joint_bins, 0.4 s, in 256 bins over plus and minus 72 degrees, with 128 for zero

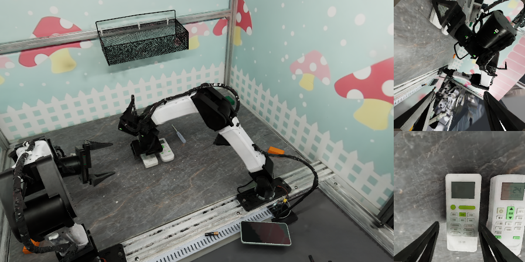R joints 47 128 100 -46 12 45, 357 29 26, 32 3 -95, 1 -100 -3, 68. L joints 8 72 49 -68 74 -24, 205 170 203, 13 -95 -28, 45 -19 87, 83. Camera -416 156 759, 71 -33 -63, -43 -90 -1

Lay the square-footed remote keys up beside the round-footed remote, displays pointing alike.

128 118 129 116 128 128 187 128 128 128 128 128 128 228
